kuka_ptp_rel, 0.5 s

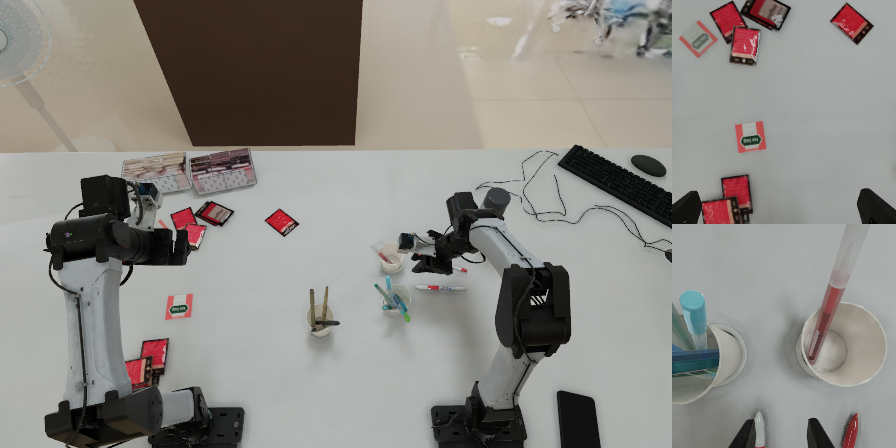R joints 3 105 77 -54 -30 -82, 357 -204 94, 8 51 -85, 100 -8 5, 32. L joints 12 77 98 -84 7 11, 276 347 307, 46 -2 -89, -2 -100 1, 95. Camera -128 7 976, 57 -1 -82, -1 -100 0

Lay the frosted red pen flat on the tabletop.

R: PTP_REL {A1 6.24, A2 0.75, A3 3.04, A4 9.94, A5 -4.96, A6 15.09}
R: GRIP(31.7)
L: GRIP(94.6)
